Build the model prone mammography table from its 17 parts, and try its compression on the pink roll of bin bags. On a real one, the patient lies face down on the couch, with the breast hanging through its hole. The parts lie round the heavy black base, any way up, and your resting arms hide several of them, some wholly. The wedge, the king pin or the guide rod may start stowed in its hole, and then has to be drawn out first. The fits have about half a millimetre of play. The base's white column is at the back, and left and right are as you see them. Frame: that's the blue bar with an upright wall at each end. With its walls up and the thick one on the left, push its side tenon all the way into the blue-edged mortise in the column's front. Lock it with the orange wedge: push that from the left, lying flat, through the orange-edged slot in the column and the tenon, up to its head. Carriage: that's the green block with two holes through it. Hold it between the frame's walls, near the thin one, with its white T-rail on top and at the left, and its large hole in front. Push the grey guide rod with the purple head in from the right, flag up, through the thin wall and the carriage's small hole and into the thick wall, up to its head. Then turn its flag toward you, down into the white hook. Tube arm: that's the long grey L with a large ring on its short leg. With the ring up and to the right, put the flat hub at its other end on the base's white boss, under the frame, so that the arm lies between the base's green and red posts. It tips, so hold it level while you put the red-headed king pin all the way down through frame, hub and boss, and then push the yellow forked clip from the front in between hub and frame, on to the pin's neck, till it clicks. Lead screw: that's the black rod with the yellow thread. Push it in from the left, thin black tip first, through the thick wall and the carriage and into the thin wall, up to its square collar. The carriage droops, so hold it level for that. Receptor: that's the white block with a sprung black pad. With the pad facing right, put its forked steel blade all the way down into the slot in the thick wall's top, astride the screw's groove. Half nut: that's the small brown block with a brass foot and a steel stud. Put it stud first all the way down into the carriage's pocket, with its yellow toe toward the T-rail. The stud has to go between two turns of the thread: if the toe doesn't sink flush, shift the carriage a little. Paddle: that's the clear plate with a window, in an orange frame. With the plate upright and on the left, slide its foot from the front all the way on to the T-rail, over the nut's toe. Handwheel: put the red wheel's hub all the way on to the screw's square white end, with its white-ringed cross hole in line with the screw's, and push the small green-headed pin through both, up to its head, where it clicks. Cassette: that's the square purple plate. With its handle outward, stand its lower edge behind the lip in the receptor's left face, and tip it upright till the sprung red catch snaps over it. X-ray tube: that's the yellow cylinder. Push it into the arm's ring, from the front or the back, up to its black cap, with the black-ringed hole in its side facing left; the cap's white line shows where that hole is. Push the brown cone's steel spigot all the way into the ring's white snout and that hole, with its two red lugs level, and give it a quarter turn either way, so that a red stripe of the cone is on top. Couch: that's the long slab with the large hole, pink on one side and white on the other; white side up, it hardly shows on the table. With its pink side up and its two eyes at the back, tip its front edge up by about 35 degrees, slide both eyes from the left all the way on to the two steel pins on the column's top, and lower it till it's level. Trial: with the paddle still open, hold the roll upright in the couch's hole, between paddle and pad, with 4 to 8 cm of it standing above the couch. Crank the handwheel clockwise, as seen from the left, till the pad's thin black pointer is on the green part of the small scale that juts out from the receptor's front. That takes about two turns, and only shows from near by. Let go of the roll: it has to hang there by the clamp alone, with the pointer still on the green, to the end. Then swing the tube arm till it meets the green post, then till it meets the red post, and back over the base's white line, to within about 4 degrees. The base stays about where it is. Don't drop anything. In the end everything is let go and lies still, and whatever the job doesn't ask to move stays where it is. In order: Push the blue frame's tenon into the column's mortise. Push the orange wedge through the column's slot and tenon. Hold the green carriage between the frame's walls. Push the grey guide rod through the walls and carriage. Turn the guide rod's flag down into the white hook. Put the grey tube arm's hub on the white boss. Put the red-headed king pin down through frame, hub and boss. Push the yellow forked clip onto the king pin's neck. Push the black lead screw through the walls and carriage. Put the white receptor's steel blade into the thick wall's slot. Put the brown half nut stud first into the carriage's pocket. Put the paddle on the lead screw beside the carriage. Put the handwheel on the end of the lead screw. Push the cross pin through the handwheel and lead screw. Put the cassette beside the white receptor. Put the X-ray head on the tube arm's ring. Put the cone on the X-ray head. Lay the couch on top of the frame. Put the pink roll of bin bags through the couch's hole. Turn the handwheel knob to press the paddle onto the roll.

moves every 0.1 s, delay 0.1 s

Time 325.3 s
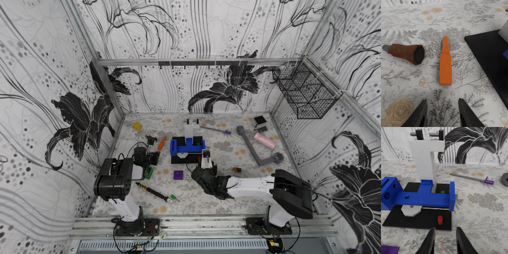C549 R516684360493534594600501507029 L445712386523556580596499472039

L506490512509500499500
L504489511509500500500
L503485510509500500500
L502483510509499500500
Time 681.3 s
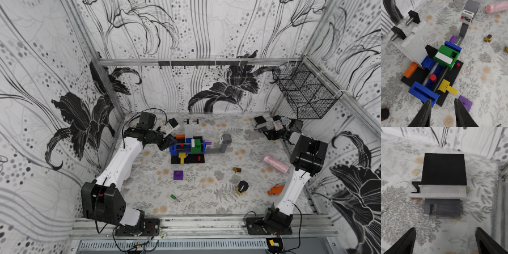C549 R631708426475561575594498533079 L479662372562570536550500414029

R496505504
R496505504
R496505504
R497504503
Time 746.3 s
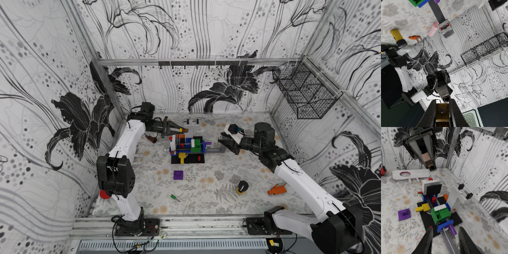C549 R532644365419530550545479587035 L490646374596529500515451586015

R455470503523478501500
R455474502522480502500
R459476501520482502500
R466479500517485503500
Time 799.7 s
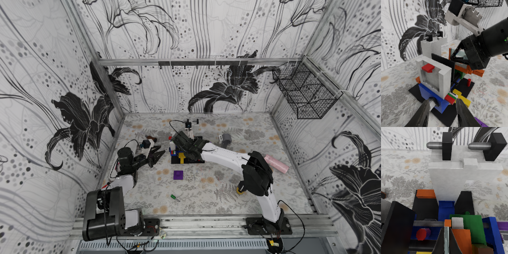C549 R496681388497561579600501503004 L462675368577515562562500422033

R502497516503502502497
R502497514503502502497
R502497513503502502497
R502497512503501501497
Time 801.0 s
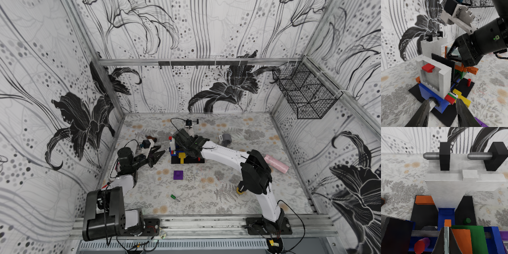C549 R496680392496560580600503503004 L462675368577515562562500422033

R501498501
R501498501
R501498501
R502498501
R501498501
R501498501
R501497501
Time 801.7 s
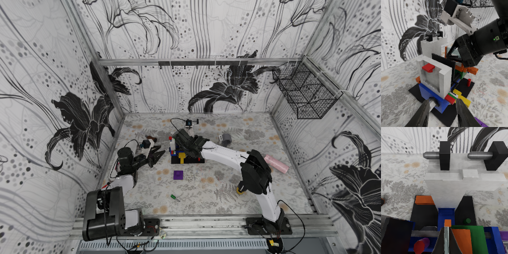C549 R496681392496560580600502503004 L462675368577515562562500422033

R501497501
R502498501
R502498500500500500497
R503498501
R505498501
R506498501
R508498501
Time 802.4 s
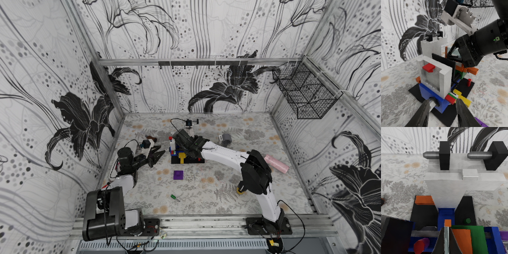C549 R496681392496559580600503503004 L462675368577515562562500422033

R507498501
R507498502
R507498502
R507498502
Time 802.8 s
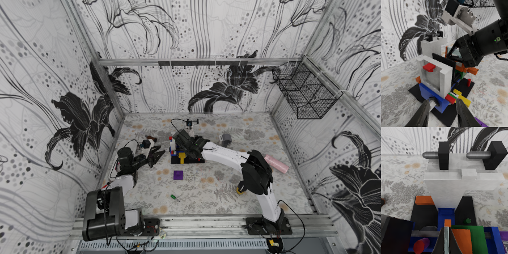C549 R496681392496559581600503503004 L462675368577515562562500422033

R507498502
R507498502
R507498502
R506498501
R506498501
R506499501
R506499501
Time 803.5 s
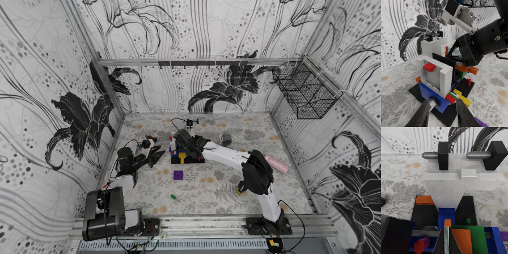C549 R497681392494560580600504504004 L462675368577515562562500422033

R505499501
R505499501
R505499501
R505499501
R505499501
R504499501
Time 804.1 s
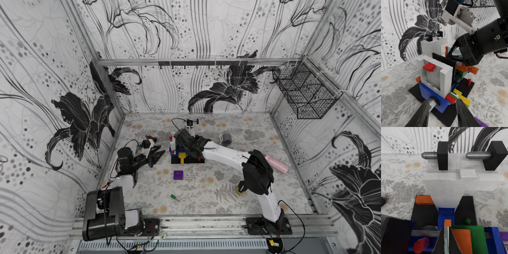C549 R497681392494560580600504504004 L462675368577515562562500422033

R503499500
R503499500
R503499500
R503499500
R503499500
R503499500
R502499500
R503499500
R502499500
R502499500
R502499500
R502499500
hold
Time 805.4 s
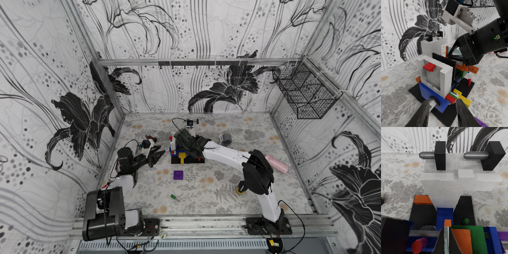C549 R497681392495560580600503504004 L462675368577515562562500422033

hold
hold
hold
R498498500
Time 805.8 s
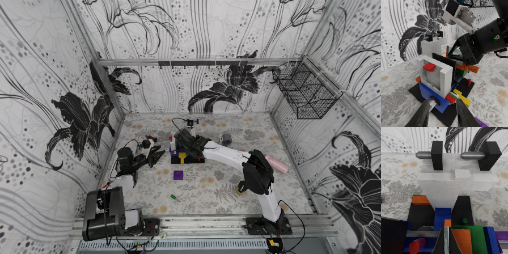C549 R498681392496560580600502503004 L462675368577515562562500422033

R498498500
R496498500
R495498500500499502497
R495498500500499502518
R495498500500499502518
R493499499499498502513
R486510491496495502500
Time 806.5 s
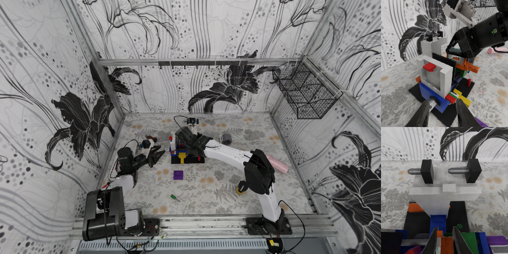C549 R501677395500557582600502499021 L462675368577515562562500422033

R485518488494494501500
R485520488493493501500
R486514479493493501500 L486502503497493501500
R487508472493494500500 L471504506495486502500
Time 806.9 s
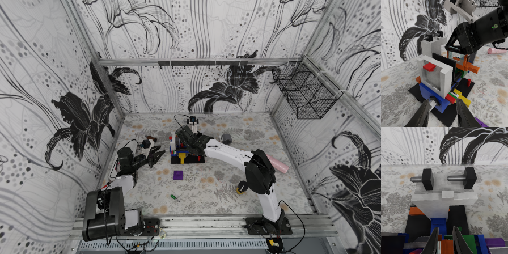C549 R501675396500555584600503498021 L462675368577515562562500422033

R489501465493494500500 L458505507493480502500
R491494462494495501500 L455504505493479503500
R495491463495496501500 L455506501492479503505
R499492465495497500500 L456508499491479504505
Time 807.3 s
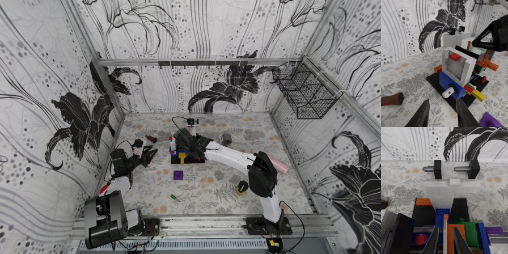C549 R499672388497556582600503502021 L449677370563520575577496436034

R501495463495498499500 L456508495490478504520
R502497461494497498500 L456509492490478504517
R508506457490493497500 L456510488489478503525
R515515455487488495500 L457511486488479503517
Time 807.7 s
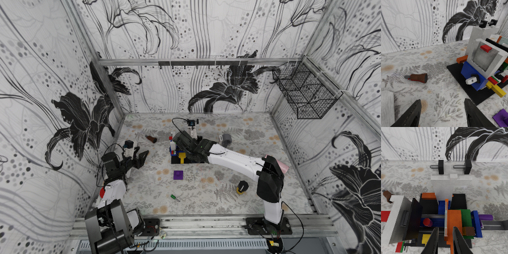C549 R499666381495557582600504503021 L436678369546528585589494454055

R520525458485485495500 L458511482488479502526
R516529461484483495500 L460511479488479503517
R505526471487485497500 L462512475488479502512
R496521481490489498500 L464512473487480502500
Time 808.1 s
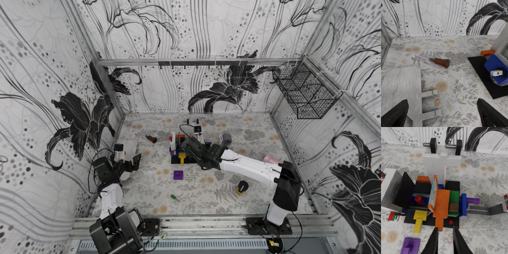C549 R507667370491563577599501511021 L422681365524538589597492477088

R492517488493492499500 L466512470487480502500
R492515490494494500500 L468512468487480502500
R493514491494495500500 L472513464486480501500
R493513492494495500500 L474513462486480500500
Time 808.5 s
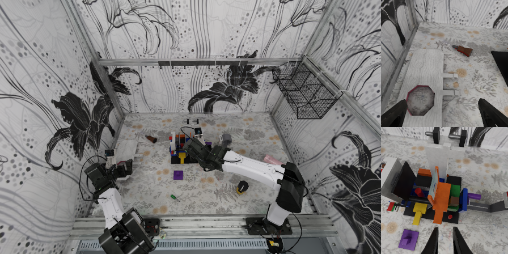C549 R508670367488567574599500516021 L409685355500549587600492504091

R494510493495496500500 L477513459485480499500
R496509495497497500500 L479513458485481499500
R498507497 L484514456485481499500
R498505498 L487515454485481498500
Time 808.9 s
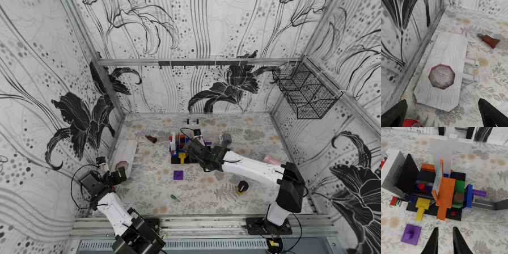C549 R507672366485569571598501519021 L400688343482560578596493528091

R498500500 L491516453484481497500
R498499500 L494517453484482496500
L499513467488488497500
L500512470489489497500
